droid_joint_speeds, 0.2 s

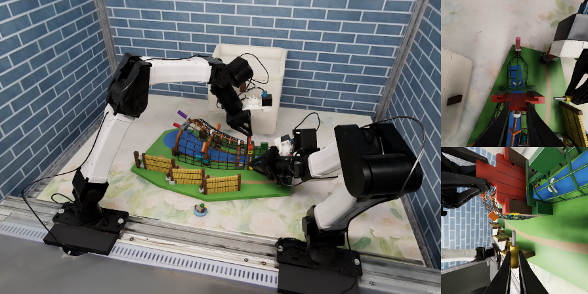R joints 18 67 14 18 -42 48, 228 -116 97, 37 82 -44, 7 -50 -86, 11. L joints -43 124 111 -52 18 34, 344 -83 141, 8 -49 -87, -99 -15 0, 26. Camera -467 -153 704, 77 15 -62, 20 -98 0

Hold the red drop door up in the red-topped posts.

[-0.02, 0.21, 0.09, 0.11, -0.02, -0.02, 1.00, 0.00, -0.01, -0.01, 0.01, 0.00, 0.00, 0.74]
